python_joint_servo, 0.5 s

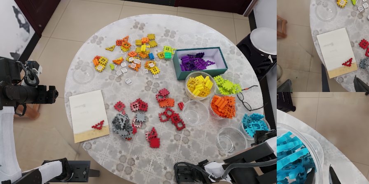R joints -66 87 51 -29 -5 29, 151 -616 78, 25 -34 -91, -96 2 -28, 18. L joints 11 77 98 -85 7 10, 272 346 314, 45 -2 -89, -1 -100 2, 92. Camera -17 -10 927, 44 -2 -90, 1 -100 2
right.servo_j([-1.160, 1.527, 0.887, -0.510, -0.090, 0.504])
right.gripper.move(0.018)
left.servo_j([0.200, 1.347, 1.705, -1.481, 0.120, 0.182])
left.gripper.move(0.092)

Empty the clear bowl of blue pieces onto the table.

right.servo_j([-1.160, 1.525, 0.883, -0.497, -0.083, 0.511])
right.gripper.move(0.000)
